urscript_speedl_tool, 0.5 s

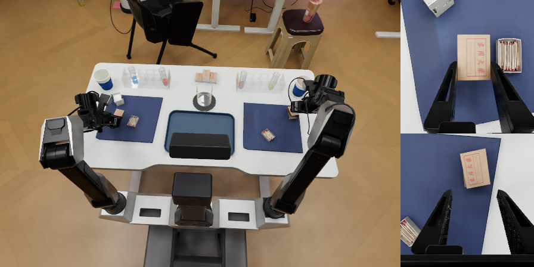R 430 820 550, 1 90 43, 100 0 -1, 51. L -362 845 528, 18 74 64, 96 0 -27, 36. Camera 909, 0 88 47, 100 -1 0

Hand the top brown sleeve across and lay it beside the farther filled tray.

speedl(in_tool([0.002, 0.008, 0.048, 0.11, -0.01, -0.21]), a=5) # right
rq_move(115) # right
speedl(in_tool([-0.034, -0.001, 0.037, 0.00, 0.00, 0.00]), a=5) # left
rq_move(161) # left
